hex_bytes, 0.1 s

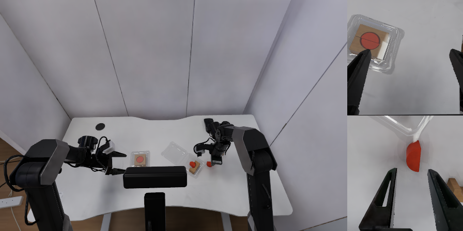R 194 827 417, -8 100 0, 10 0 100, 34. L -227 758 369, 85 50 16, 31 -23 -92, 88. Camera 891, 0 75 66, 100 0 0

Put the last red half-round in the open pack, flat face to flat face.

8037FB7FB8008008009D98008008008008008000AD
